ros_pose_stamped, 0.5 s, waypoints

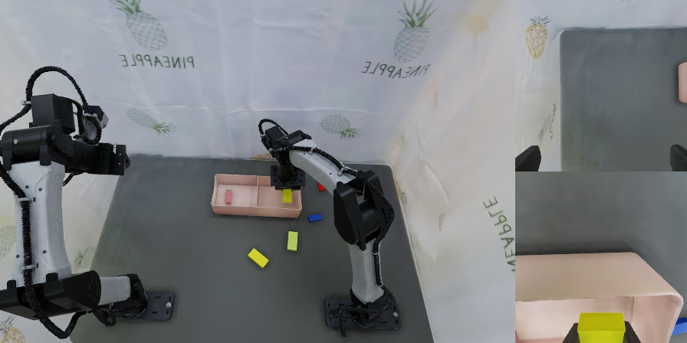R 354 -105 67, 6 -8 -100, -1 -100 8, 28. L 275 353 307, 46 -1 -89, -1 -100 1, 93. Camera -117 -14 926, 52 1 -85, 4 -100 2
right_pose: {position: {x: 0.3538, y: -0.1050, z: 0.0667}, orientation: {x: 0.999, y: -0.005, z: 0.030, w: 0.038}}
right_gripper: {position: 0.0278}
left_pose: {position: {x: 0.2749, y: 0.3532, z: 0.3069}, orientation: {x: 0.971, y: -0.004, z: 0.239, w: 0.006}}
left_gripper: {position: 0.0931}

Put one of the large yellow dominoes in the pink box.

right_pose: {position: {x: 0.3554, y: -0.1049, z: 0.0396}, orientation: {x: 0.998, y: -0.007, z: 0.040, w: 0.041}}
right_gripper: {position: 0.0000}
left_pose: {position: {x: 0.2749, y: 0.3532, z: 0.3072}, orientation: {x: 0.971, y: -0.005, z: 0.239, w: 0.006}}
left_gripper: {position: 0.0940}
